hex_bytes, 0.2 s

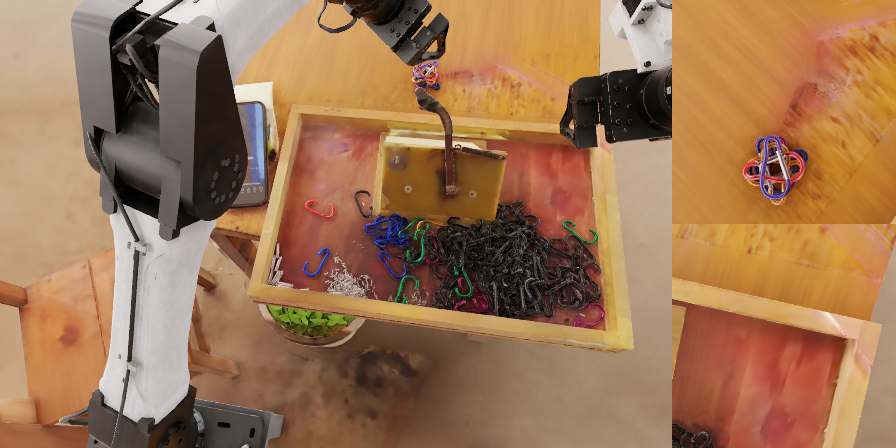R 272 419 296, -4 91 41, 100 1 7, 91. L 74 445 479, 51 80 30, 53 -1 -85, 94. Camera 558, -7 91 40, 100 8 0

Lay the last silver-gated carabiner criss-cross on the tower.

800800800800800800077800800800800800800000
